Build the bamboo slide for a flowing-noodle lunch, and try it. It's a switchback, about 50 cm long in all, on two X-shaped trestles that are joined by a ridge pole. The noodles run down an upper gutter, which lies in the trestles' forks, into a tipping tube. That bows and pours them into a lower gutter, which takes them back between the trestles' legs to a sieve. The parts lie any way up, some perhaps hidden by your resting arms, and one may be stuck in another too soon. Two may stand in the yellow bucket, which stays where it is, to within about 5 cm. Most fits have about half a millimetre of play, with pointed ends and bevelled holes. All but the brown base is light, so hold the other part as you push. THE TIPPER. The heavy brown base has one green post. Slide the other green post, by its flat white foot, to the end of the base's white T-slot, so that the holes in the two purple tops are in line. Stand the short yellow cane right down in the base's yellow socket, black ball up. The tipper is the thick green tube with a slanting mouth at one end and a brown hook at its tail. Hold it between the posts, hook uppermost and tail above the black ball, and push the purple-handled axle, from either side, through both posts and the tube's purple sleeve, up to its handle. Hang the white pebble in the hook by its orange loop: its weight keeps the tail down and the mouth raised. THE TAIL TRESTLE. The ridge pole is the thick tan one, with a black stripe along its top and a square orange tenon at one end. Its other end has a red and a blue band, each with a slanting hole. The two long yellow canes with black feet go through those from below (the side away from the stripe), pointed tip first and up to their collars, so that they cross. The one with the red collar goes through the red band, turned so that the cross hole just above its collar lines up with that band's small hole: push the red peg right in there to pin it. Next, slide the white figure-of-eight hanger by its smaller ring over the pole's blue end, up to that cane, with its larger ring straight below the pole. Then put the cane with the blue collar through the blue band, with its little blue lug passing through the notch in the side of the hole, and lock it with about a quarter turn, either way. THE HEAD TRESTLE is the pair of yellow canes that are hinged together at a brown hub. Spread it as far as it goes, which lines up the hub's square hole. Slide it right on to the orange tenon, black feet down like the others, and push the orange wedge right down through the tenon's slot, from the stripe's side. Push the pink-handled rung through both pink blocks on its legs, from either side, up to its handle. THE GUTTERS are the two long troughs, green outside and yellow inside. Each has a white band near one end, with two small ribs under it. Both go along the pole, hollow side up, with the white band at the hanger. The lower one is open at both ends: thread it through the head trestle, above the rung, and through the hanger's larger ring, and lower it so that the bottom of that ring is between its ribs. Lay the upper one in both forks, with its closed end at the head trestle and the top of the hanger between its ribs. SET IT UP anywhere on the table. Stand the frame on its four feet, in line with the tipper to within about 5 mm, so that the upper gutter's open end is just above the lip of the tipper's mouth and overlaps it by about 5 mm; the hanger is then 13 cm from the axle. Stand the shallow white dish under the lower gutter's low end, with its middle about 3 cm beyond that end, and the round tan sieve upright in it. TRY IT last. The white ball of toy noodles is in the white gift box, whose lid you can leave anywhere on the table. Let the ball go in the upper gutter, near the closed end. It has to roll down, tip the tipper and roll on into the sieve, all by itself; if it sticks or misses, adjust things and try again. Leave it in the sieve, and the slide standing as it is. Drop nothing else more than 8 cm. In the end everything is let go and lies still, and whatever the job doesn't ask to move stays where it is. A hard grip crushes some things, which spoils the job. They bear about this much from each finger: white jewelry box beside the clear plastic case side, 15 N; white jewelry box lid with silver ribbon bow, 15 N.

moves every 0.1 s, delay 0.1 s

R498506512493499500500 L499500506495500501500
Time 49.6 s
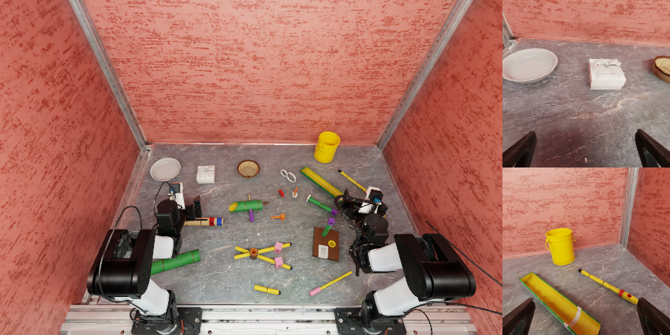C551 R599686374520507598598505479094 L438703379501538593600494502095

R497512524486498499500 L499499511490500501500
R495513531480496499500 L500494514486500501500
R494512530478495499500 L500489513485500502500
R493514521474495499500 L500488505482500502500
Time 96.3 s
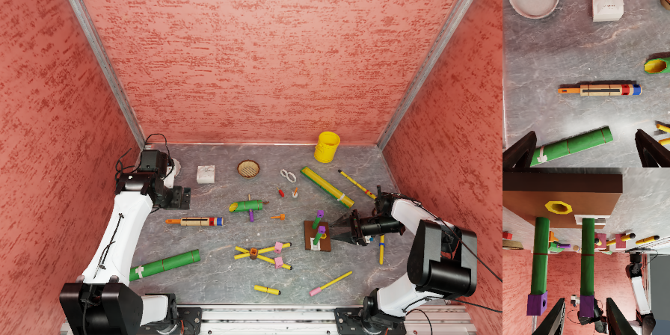C551 R565693339414551507493502400036 L437673355497592539600503501095

R500499502
hold
hold
hold
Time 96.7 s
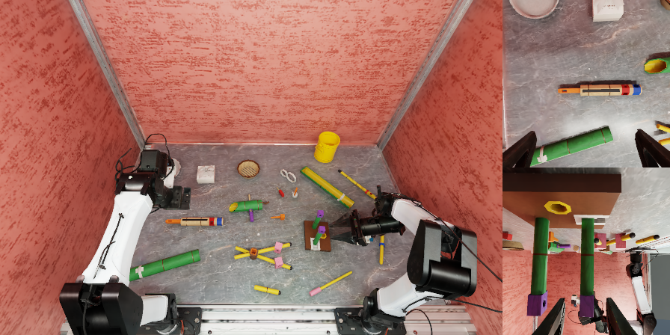C551 R565693339414551507492502400036 L437673355497592539600503501095

hold
hold
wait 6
L511501501499505501500
L522502501497511501500
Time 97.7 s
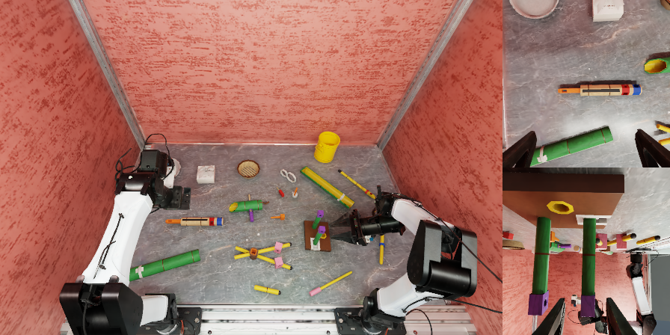C551 R565693340414551508493502400036 L437673355498592539600503500095

L534503501496517502500
L538503500495520503500
L541500498496522503500
L542499496496522504500
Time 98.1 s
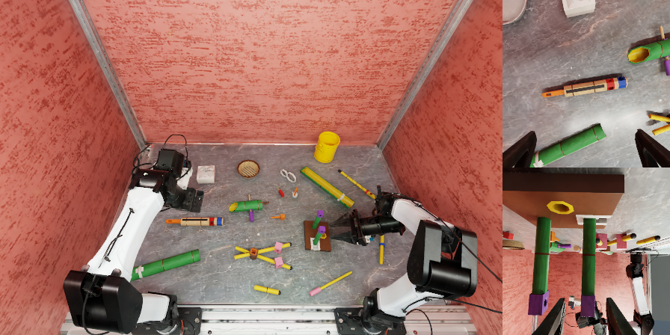C551 R565693340414551508493502400036 L448675355503594535598504483095

L529499496497516503500
L528500494497516503500
L531500492496518504500
L525499493497515503500
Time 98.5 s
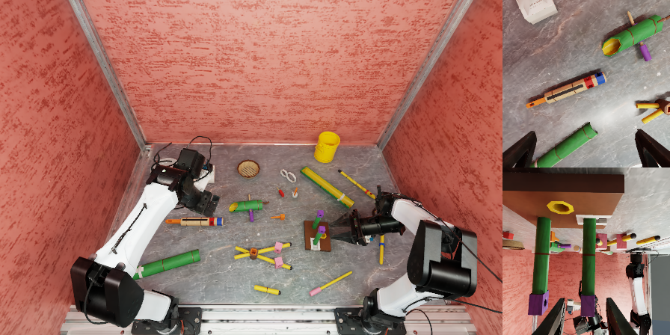C551 R565693340414551508493502400036 L459676354507595530593505464095

L530500491497517503500
L530501488496518504500
L525500490497515503500
L529501487497518504500
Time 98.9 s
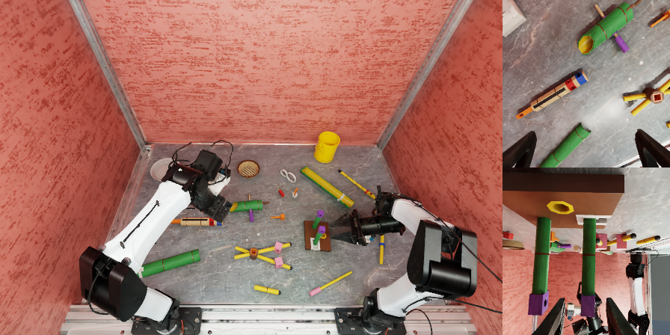C551 R565693340414551508493502400036 L470677351509596526584506447095

L529501484496519504500
L523500487497515504500
L526501484497517504500
L527502480496518505500
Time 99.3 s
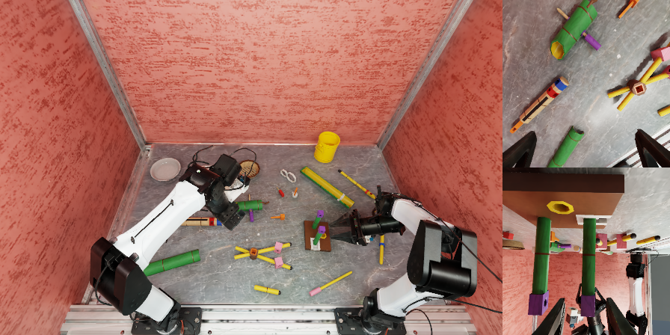C551 R565693340414551508493502400036 L480678347511597521573507432095

L522501484497515504500
L525502481497517504500
L525502478497518505500
L520501482497515504500
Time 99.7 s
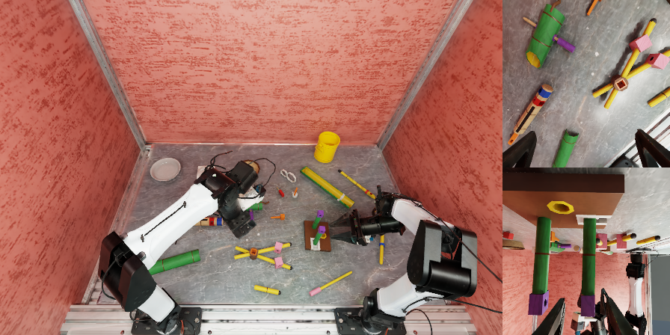C551 R565693340414551508493502400036 L488679341511598516560507420095

L523502479497517504500
L523503476497518505500
L519502480497515504500
L521506476497517504493
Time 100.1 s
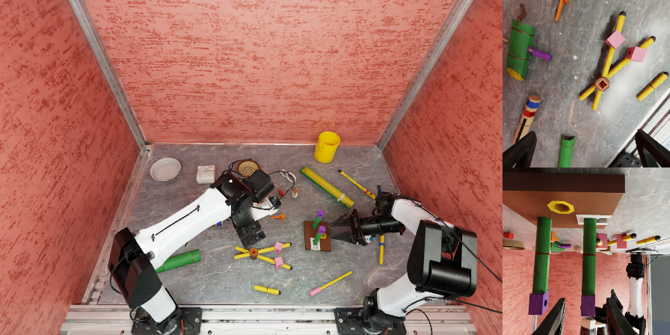C551 R566693340414551508493502400036 L497680335510599513544507410095

L520509475498518505493
L518509478498516504500
L519515475498517505485
L518519475498516505485
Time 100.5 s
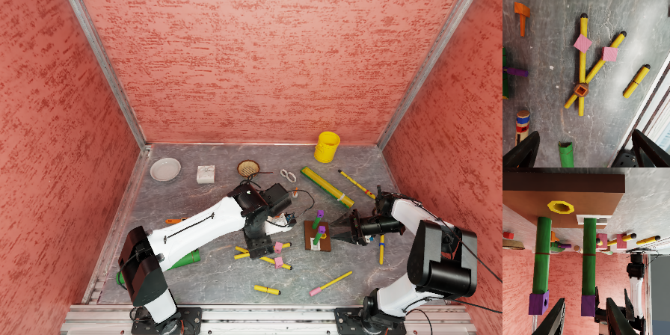C551 R566693340414551508493502400036 L504683327508599509527506404085

L517522476498515505492
L515528473498516505479
L512532473498516505479
L512534473498516505489
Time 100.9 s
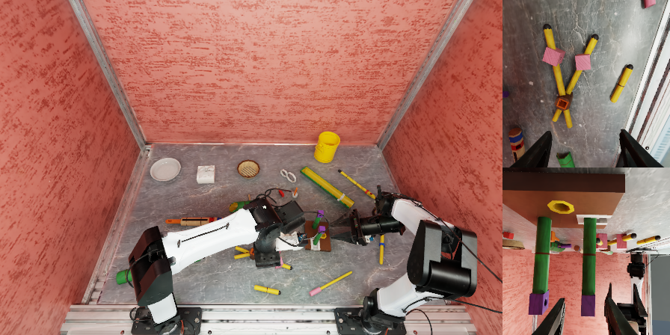C551 R565693340414551508492502400036 L510689319506600506510506401060

L511533474498516505488
L510530477499514504489
L506526480499512503494
L504520485499509502500
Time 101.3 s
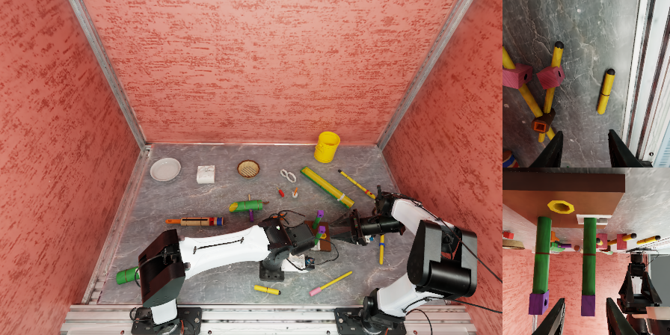C551 R565693340414551508492502400036 L514698310503600504494504400044

L502517488499508502495
L501515489499506503495
L499514489499506503500
L498514490499505504500
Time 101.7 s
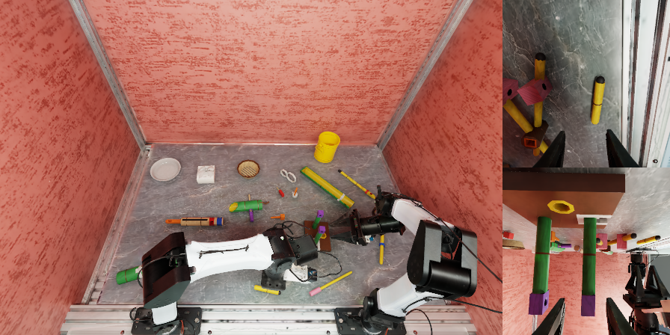C551 R565693340414551508492502400036 L516702306503600504486504401039

L497513491499505504500
L497512492499504504500
L496512492499504504500
L496512492499504504500
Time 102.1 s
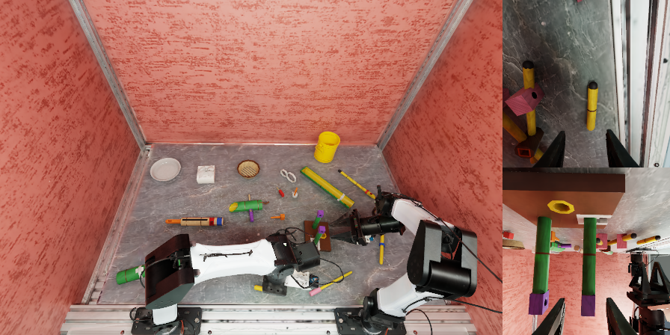C551 R565693340414551508492502400036 L517704304502600504482504402039

L495510495499503504500
L495508497499503503500
L494507498499502503500
L494506498499501503500
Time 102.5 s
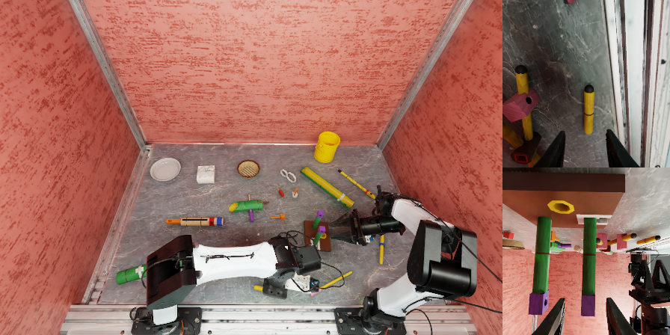C551 R565693340414551508492502400036 L517705303502600503481504402039

L494505498499501503500
L494505498499501503500
L495505498499501503500
L496504498
